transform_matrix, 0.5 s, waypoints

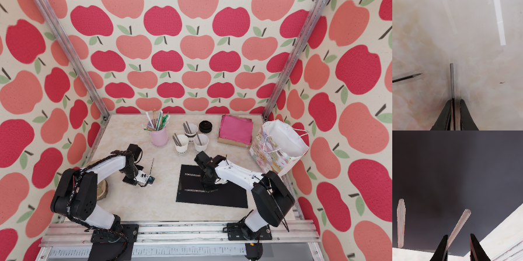R 189 -110 43, -5 16 -99, -97 -25 1, 25. L 240 247 14, -2 -7 -100, -94 34 0, 10. Camera -114 -48 890, 63 -2 -78, -1 -100 1
right matrix: 0.246 -0.968 -0.053 0.189 -0.955 -0.252 0.158 -0.110 -0.166 0.012 -0.986 0.043; gripper: 0.025
left matrix: -0.336 -0.942 -0.022 0.240 -0.939 0.337 -0.066 0.247 0.070 -0.001 -0.998 0.014; gripper: 0.010

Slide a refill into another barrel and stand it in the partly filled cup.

right matrix: 0.247 -0.968 -0.049 0.189 -0.955 -0.251 0.160 -0.110 -0.167 0.007 -0.986 0.046
left matrix: -0.108 -0.993 -0.036 0.235 -0.991 0.111 -0.072 0.245 0.075 0.028 -0.997 0.031; gripper: 0.015
